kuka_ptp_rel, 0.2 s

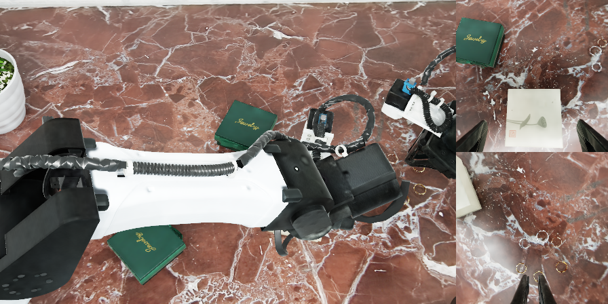R joints -13 87 54 -47 -22 -65, 289 -307 88, 23 34 -91, 81 -58 -1, 12. L joints -72 122 94 -42 -33 -53, 231 -125 96, 60 -12 -79, -22 -97 -3, 94. Camera -119 -12 727, 55 0 -83, -1 -100 0

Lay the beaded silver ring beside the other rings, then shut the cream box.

R: GRIP(12.7)
L: PTP_REL {A1 0.00, A2 -0.14, A3 -0.22, A4 0.15, A5 0.00, A6 0.00}
L: GRIP(95.2)
